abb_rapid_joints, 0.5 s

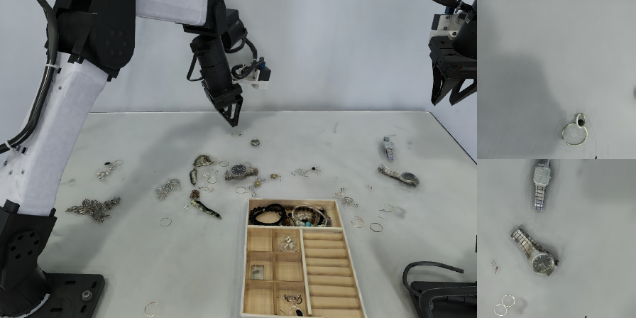R joints 0 77 71 -70 0 0, 269 -310 178, 25 0 -97, 1 -100 0, 24. L joints -27 137 119 -63 9 39, 439 57 44, 8 -21 -97, -92 -40 2, 35. Camera -245 -1 426, 81 5 -59, 4 -100 -2
T_ROB_R: MoveAbsJ [-0.2,77.0,70.9,-69.9,0.3,-0.4], vmax, fine, tool0;
T_ROB_R: g_MoveTo 24.3;
T_ROB_L: MoveAbsJ [-27.1,137.3,119.4,-62.9,9.4,38.9], vmax, fine, tool0;
T_ROB_L: g_MoveTo 34.7;

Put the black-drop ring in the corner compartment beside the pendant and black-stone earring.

T_ROB_R: g_MoveTo 24.8;
T_ROB_L: MoveAbsJ [-28.6,136.6,118.9,-65.3,6.4,36.6], vmax, fine, tool0;
T_ROB_L: g_MoveTo 34.4;
